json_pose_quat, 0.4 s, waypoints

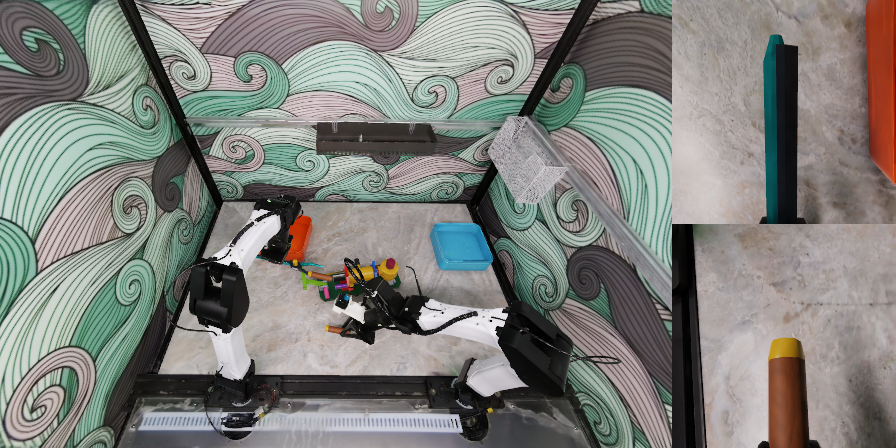R 143 26 82, -6 74 -67, 93 -20 -30, 17. L 342 243 146, 6 20 -98, 97 -26 0, 12. Camera -135 54 887, 65 0 -76, 1 -100 1
{"right": {"position": [0.143, 0.026, 0.082], "rotation": [0.348, -0.746, -0.530, -0.204], "gripper": 0.017}, "left": {"position": [0.342, 0.243, 0.146], "rotation": [0.062, -0.789, -0.605, -0.085], "gripper": 0.012}}

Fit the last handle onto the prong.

{"right": {"position": [0.181, 0.011, 0.114], "rotation": [0.434, -0.752, -0.480, -0.128], "gripper": 0.000}, "left": {"position": [0.324, 0.242, 0.145], "rotation": [0.066, -0.788, -0.605, -0.089], "gripper": 0.000}}
